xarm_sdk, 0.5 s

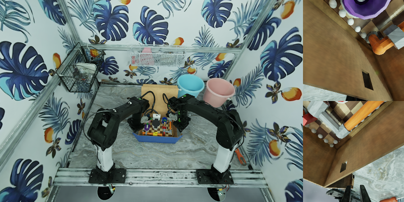R 249 -129 117, -18 -12 -98, 70 -71 -4, 15. L 250 172 87, -18 14 -97, -76 -65 5, 3. Camera -135 84 854, 64 -2 -76, 0 -100 3
right.set_servo_cartesian([249.3, -129.2, 117.2, -177.5, 12.5, 44.9])
right.set_gripper_position(132)
left.set_servo_cartesian([250.2, 171.5, 87.2, 176.9, 12.7, -50.4])
left.set_gripper_position(29)

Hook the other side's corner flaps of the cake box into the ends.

right.set_servo_cartesian([233.1, -125.4, 151.1, -180.7, 7.2, 21.3])
right.set_gripper_position(452)
left.set_servo_cartesian([251.6, 172.6, 83.2, 176.9, 12.8, -50.1])
left.set_gripper_position(0)
